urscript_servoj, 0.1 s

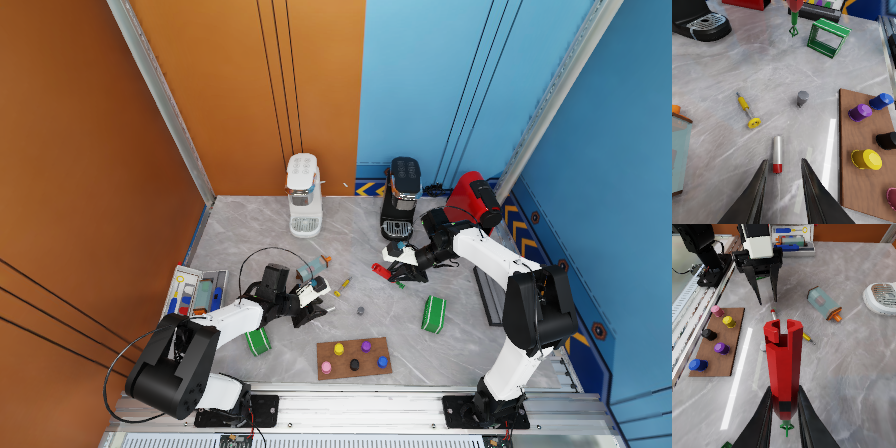R joints 15 103 77 -54 -49 -76, 313 -93 137, -8 75 -66, 100 10 -1, 24. L joints -19 80 30 -1 39 36, 251 107 59, 23 -75 -62, -94 -34 5, 34. Camera -123 59 877, 64 1 -76, 1 -100 0
servoj([0.2589, 1.8001, 1.3525, -0.9399, -0.8470, -1.3210]) # right
rq_move(190) # right
servoj([-0.3372, 1.4042, 0.5173, -0.0179, 0.6795, 0.6229]) # left
rq_move(162) # left

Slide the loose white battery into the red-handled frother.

servoj([0.2746, 1.8394, 1.4040, -1.0587, -0.8246, -1.4440]) # right
rq_move(254) # right
servoj([-0.3265, 1.4209, 0.4792, 0.0766, 0.6747, 0.6305]) # left
rq_move(160) # left
